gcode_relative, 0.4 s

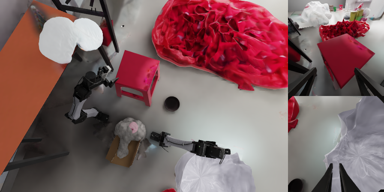R 53 -635 378, 18 -64 -74, -96 -27 0, 17. L 285 185 493, 80 -46 -39, -50 -87 0, 92. Camera -24 -149 1514, 22 8 -97, 34 -94 0

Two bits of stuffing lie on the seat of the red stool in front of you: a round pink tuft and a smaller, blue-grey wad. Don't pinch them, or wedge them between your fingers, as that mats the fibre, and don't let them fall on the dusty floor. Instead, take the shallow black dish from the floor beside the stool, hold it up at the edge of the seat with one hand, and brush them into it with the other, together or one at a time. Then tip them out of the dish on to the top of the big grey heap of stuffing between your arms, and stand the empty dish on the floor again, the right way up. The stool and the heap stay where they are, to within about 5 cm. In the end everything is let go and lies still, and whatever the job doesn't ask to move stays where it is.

T1 G91 G1 X5.4 Y9.5 Z0.5 A0.1 B-0.1 C1.7 S15.8
